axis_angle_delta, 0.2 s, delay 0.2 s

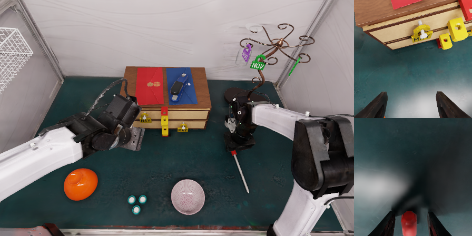R 343 -255 14, 1 0 -100, 16 -99 0, 43. L 313 137 157, 55 -4 -83, -21 -97 -10, 65. Camera -20 -4 688, 61 -3 -79, 0 -100 3

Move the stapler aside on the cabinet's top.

right position: 0.0 0.1 3.3; rotation: -0.38 -0.90 0.21 1.7; gripper: 4.4
left position: 10.1 -10.1 5.4; rotation: -0.40 -0.89 -0.21 22.0; gripper: 6.6
